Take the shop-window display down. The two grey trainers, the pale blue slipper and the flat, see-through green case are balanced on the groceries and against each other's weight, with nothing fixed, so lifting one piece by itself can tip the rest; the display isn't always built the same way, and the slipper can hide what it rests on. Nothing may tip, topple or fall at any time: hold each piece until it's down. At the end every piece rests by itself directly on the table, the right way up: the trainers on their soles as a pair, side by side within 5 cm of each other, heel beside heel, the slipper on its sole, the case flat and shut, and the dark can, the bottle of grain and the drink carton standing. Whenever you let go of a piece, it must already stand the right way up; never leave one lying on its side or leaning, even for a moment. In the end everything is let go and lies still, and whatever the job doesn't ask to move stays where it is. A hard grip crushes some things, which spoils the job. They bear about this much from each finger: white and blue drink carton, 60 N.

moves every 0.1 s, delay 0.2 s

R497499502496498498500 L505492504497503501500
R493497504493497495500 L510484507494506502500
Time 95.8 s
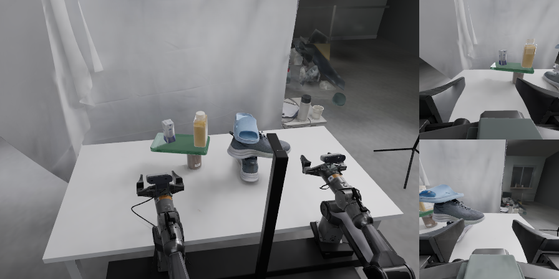C534 R604678485483500599599501517105 L453681458472501596596509528105

R488494509487494491500 L520472515489512504500
R483491513484492487500 L527465521486516505500
R476489519481488484500 L535460530484521507495
R472488524479486481500 L541458536483523509495
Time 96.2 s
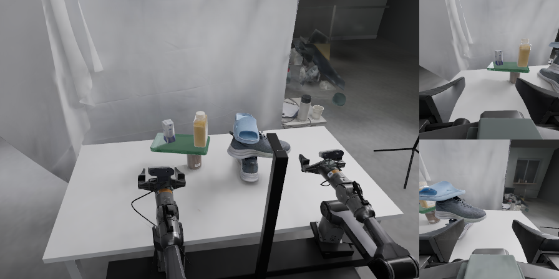C534 R601677487478513597597498522105 L457673461482510598597516517105

R467488531479483480500 L546460541483526511500
R464489535480480480500 L548463544484527512500
R462492537482479483500 L547470543486526512500
R462493536484479486500 L548475541488526510500
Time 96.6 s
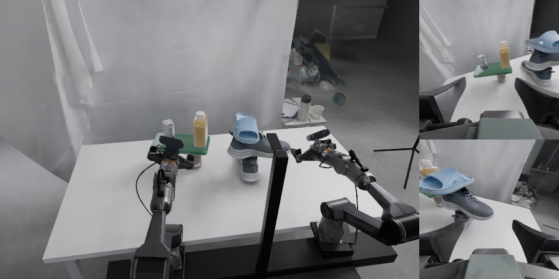C534 R593673495469537588592487538105 L469660472503525597596527491101

R461497540485477487500 L551480543489527509500
R459499544486475487500 L556483545489528510500
R460502542488473489500 L557488543490529510500
R465504538489474490500 L555492539491527508500
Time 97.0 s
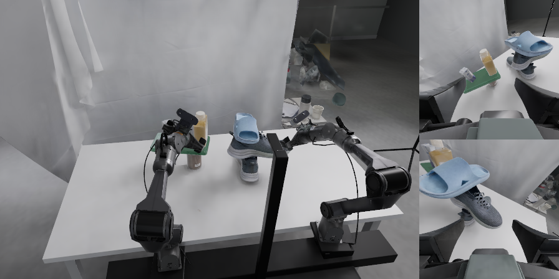C534 R581671508458558570577482561105 L484651486525539588584536460101

R468508534490472491500 L558497538493529508500
R470508532491470492500 L562501538493531507500
R476510524493471493500 L564504535495533506500
R481510517494473495500 L564508532496534506500
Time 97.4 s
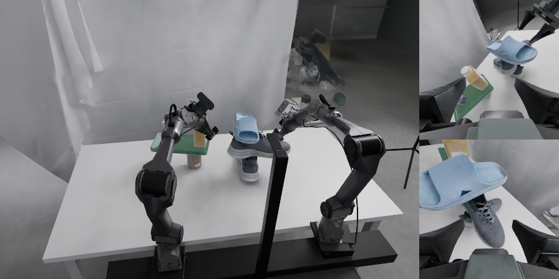C534 R569673522449572547553484583105 L501650501544552573563539433101

R489507508496481497500 L558510525497532504500
R494503503497489499500 L553511519498530502500
R497500500499495500500 L542510511499524500500
R499498500 L534508506500520499500
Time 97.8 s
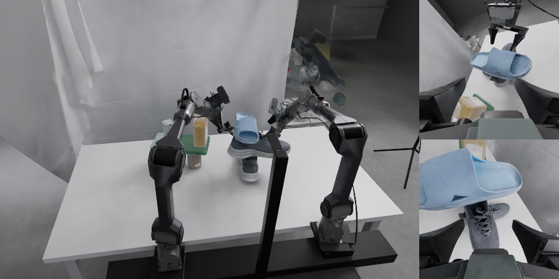C534 R563677528443578527528487595105 L521653514564559549530540413101

L522503501500513499500
L514500499500508499500
L509498497499504499500
L507497496499502498500
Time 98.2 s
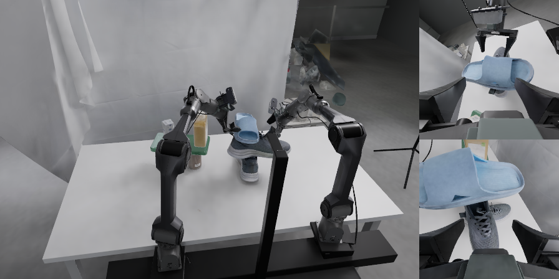C534 R563677528443578526527487595105 L528656516570560539516540410101

L507498496499502498500
L506499497
L505499497
L503500498
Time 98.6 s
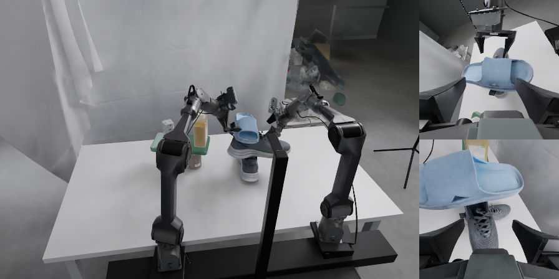C534 R563676529442577526526487596105 L529655516571559539515541410101

L502500499
hold
hold
hold
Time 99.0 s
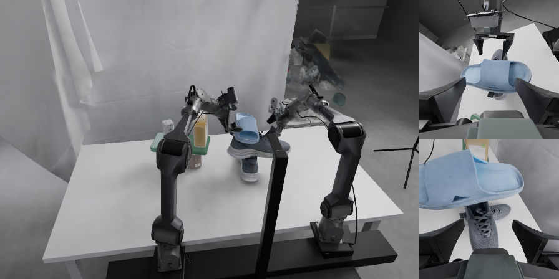C534 R563676528442578526526488596105 L530655515572559537514540409101

hold
R496504498500498499500 L503503501
R493507497 L507505502500502500500
R487513494500495499500 L515511504500503500500
R482519491501493498500 L520516506500504500500
R480524491501493498500 L521516507501504500500
R481524493501494498500 L519514508
R486519496501497499500 L512508507
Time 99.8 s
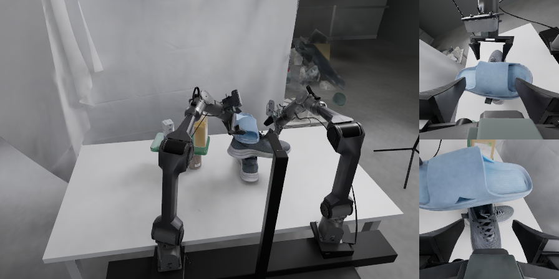C534 R560680526442578522520487597105 L535660515573560533510538408101

R490514498 L507503505
R494509499500500500494 L503501504501499499494
R496506499500501500494 L501500503501499499494
R498505499500501500488 L500500503500499500488
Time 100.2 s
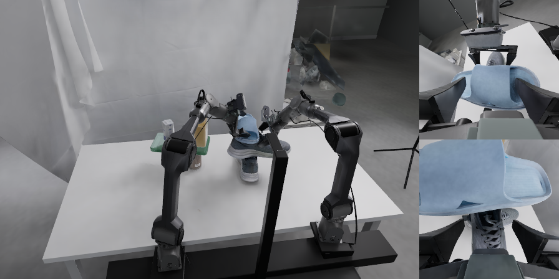C534 R555685525442579520516487598103 L539663516574559531508539408098

R498505499500501500488 L500500503501498500488
R499504499500501500488 L499500503501498500488
R498503499500500500488 L499500503500498500488
R499502500500500500488 L498501502500499500488
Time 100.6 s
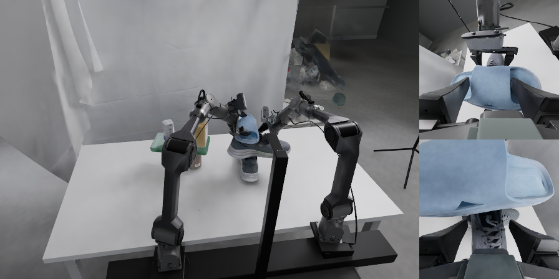C534 R555685525442579520516487598089 L540663517574559532508539408084

R499501500501500500488 L498501501500499500488
R500501500500500500488 L498501501500499500488
R500501500500500500488 L499501501500499500488
R500500501501500500488 L499500501500500500494
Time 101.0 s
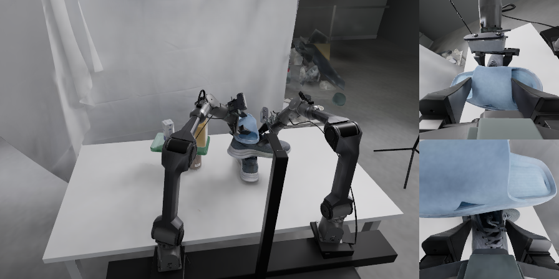C534 R555686525442579520516487598073 L540663517574559532509539409076

R500500501501500500494 L499500500500500500494
R500500501501500500494 L499500500500500500494
R500500501501500500494 L499500500500500500504
R500500501501500500504
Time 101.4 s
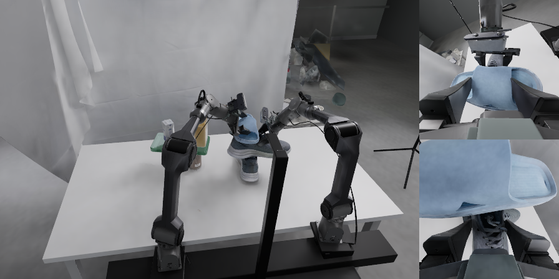C534 R555686525442579520516487598071 L540663517574559532509539408076

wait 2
R500499501 L500497500
R500499501 L500494499
L499488499501499500500
L497482499
R500498501 L488474498503495502500
R500497501 L480469497505492502500
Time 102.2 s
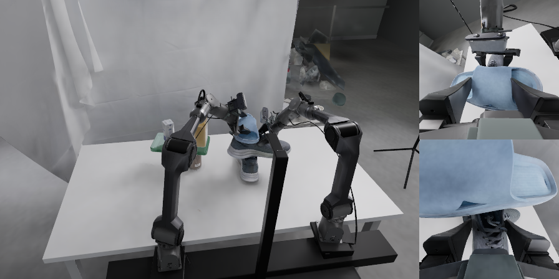C534 R555686525442579520516487598071 L539661517574559533510539408076

R500492501 L467463493508486502500
R500486501 L459456489510482502500
R504479503500502500500 L451455484511477500500
R508472505500504500500 L446455480511474498500
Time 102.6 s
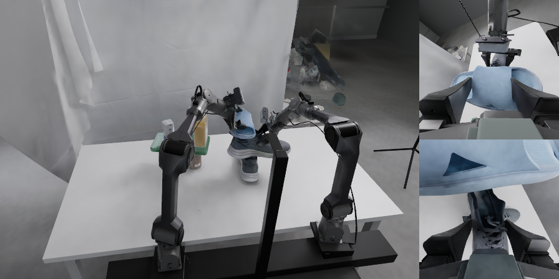C534 R555686525442579521516486598071 L531653515568559544519544412076

R517472513500506500500 L443462476511472496500
R527475520500508500500 L442468475510471494500
R539484532501509500500 L440481475509471493500
R545492538501510499500 L438491477508471493500
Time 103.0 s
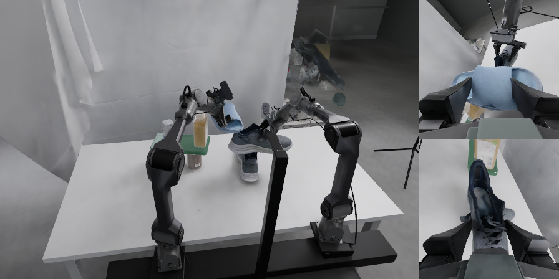C534 R557681528443579524519484597071 L516643508555554564540550424076

R550501541502509498500 L438506481507472494500
R552506541502507498500 L438517485505472495500
R551509536502505498500 L445525490504476497500
R548510531502504499500 L451528494503479498500
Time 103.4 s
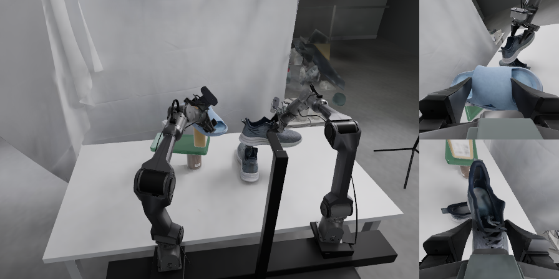C534 R571681541447579532530482594071 L496644500534547581565550443076

R548514527502503500500 L454534498503481499500
R550517527502503500500 L454539499502481500500
R552520526502502501500 L455543501502482501500
R553523525503502501500 L456545502502483501500
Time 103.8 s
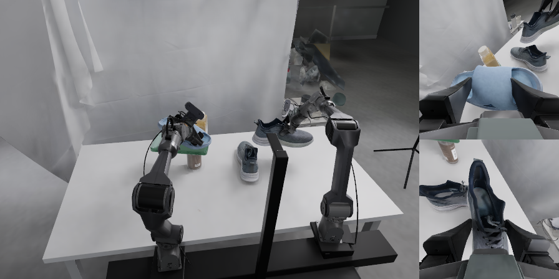C534 R588690552452580535534481592071 L480658497515548586578548460076

R551526520503501501500 L457546504503485501500
R548528515502501501500 L458545506503486500500
R538527510 L459547509503487500500
R529526507502501502500 L459549510503488500500
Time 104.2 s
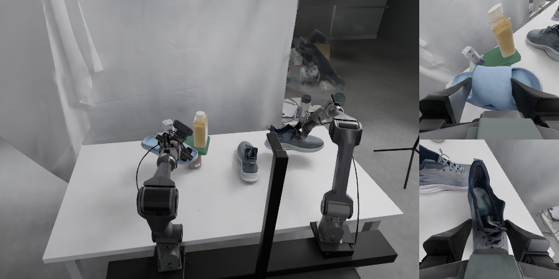C534 R606703558453581536535480591071 L466677496498550586584547475076

R516519505502500502500 L459549512503491500500
R507515502501500503500 L459549514503494499500
R500508500500500503500 L465548516503500499500
R498504499 L471548517503504498500
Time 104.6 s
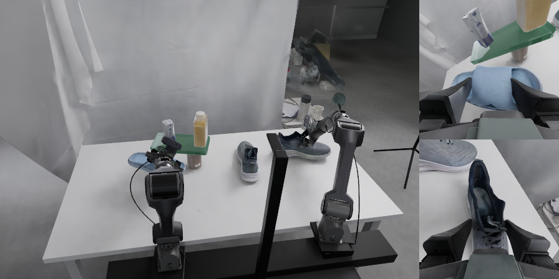C534 R616714561454580538535478591072 L449699498484552584588546488076

R497503499 L479544515503506498500
R497503500 L485539513503506498500
R496503500 L492529509503505500500
R496502500 L497522507503504501500
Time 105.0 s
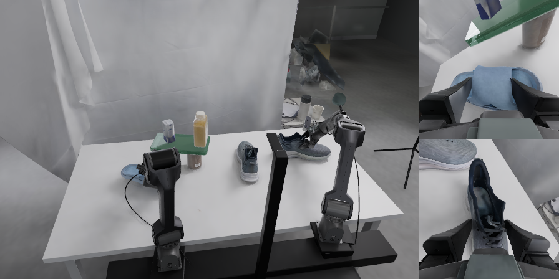C534 R617715560453579538536478591072 L441716501488553584590542486076

R496502500 L499513505503503502500
R496502500 L499507505503501501500
R496502500 L498503503
R496502500 L499503501
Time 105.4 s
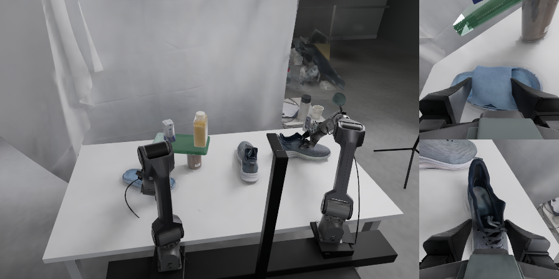C534 R617715560453579538536477591072 L440722503491550586589543484076

R496501500 L499503501
R496501499 L499502501
R496501499 L499502501
R497501499 L499502501
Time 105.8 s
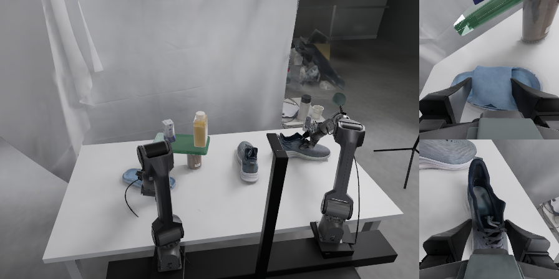C534 R617715561453579538536478591072 L440722503491550586589543485076

R497501499 L499502501
R497501499
R497501499
R497501499
R497501499
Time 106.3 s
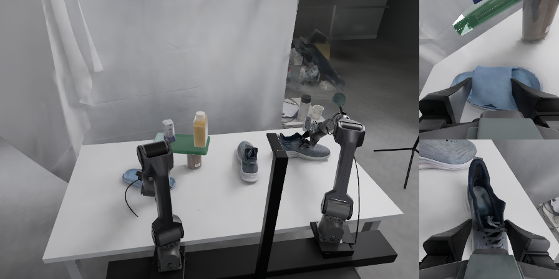C534 R617715561453579539536478591071 L440722503491550586589543484076

R497501499500500501534 L499500500499500501529
R497501499500500501534 L499500500499500501529
R499500498499499500523 L500500500499500500518
R504497497500499499505
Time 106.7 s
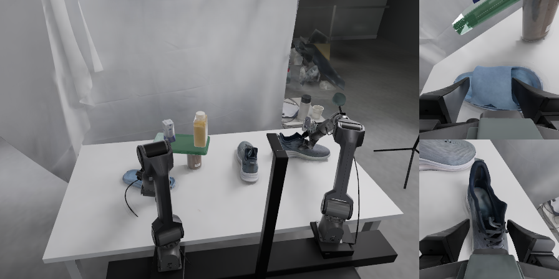C534 R615716561451578539537478590100 L440723503491550586588544483101

R506496498
R505497498
R504497499
R506493498500501499500 L500496496
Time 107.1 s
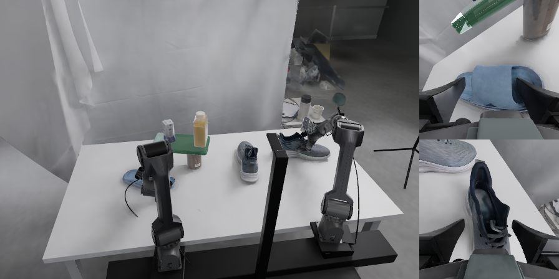C534 R614716561451578539537479590104 L440723503490551586588544484103

R508490498 L500494492
R514479497500505500500 L501488482
R519470497500508500500 L502484473
R511461496499512501500 L503480468
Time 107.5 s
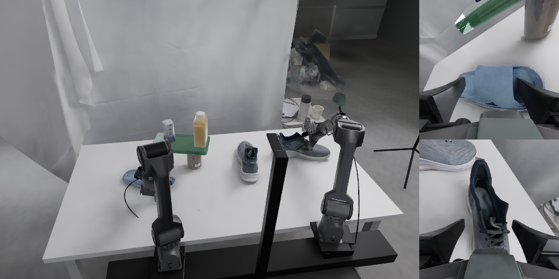C534 R617715560453579539538479590104 L439721501490550586589544485103

R501456496497514502500 L503478468
R475458492493516504500 L502472488498498497500
R452462489490517506500 L502468508498494495500
R436471484487518507500 L504457530499490494494
